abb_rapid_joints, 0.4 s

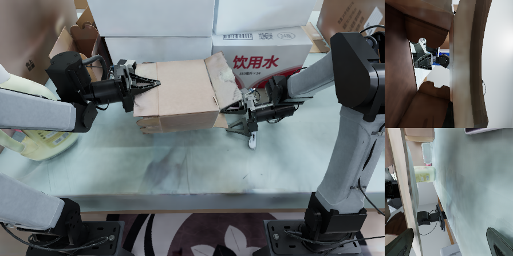R joints 2 118 60 -28 -72 5, 328 -108 62, -1 95 -30, 0 -30 -95, 92. L joints -5 86 33 52 70 -90, 312 93 223, 25 -97 -1, 4 0 100, 2. Camera -89 3 558, 61 0 -79, -1 -100 0
T_ROB_R: MoveAbsJ [1.9,117.5,59.8,-27.7,-72.5,5.1], vmax, fine, tool0;
T_ROB_R: g_MoveTo 92.2;
T_ROB_L: MoveAbsJ [-5.2,86.5,32.6,52.0,70.2,-90.2], vmax, fine, tool0;
T_ROB_L: g_MoveTo 2.2;

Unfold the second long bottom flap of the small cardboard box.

T_ROB_R: MoveAbsJ [2.3,117.5,60.7,-29.2,-72.6,4.0], vmax, fine, tool0;
T_ROB_L: MoveAbsJ [-5.2,86.5,32.7,52.0,70.2,-90.2], vmax, fine, tool0;
T_ROB_L: g_MoveTo 0.0;
